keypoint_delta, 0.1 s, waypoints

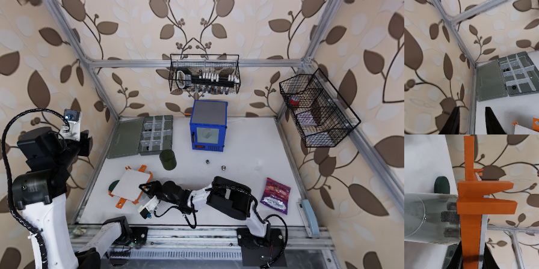R -285 769 307, -94 13 31, -12 -99 7, 18. L -424 452 377, -23 36 91, 92 38 8, 29. Camera 895, -1 78 63, 100 2 0

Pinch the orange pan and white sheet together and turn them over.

R499468500495472502501509499 L501500500504502501496498500
